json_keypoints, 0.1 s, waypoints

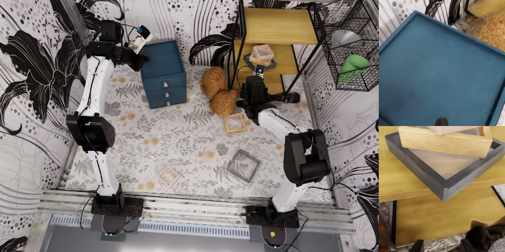R 523 -230 165, 88 -21 -43, -21 -98 5, 30. L 526 222 281, 55 -50 -67, -67 -74 1, 0. Camera -87 18 922, 45 3 -89, 6 -100 0
{"right": {"points": [417.7, -205.0, 216.5, 528.6, -205.8, 164.3, 518.0, -254.8, 166.7]}, "left": {"points": [460.5, 281.9, 361.5, 519.4, 214.7, 280.7, 532.8, 229.6, 280.6]}}

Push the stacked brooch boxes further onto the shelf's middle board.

{"right": {"points": [449.0, -212.9, 235.3, 563.4, -213.9, 191.2, 552.4, -262.4, 191.7]}, "left": {"points": [460.6, 281.9, 361.2, 519.2, 214.4, 280.6, 532.7, 229.2, 280.4]}}
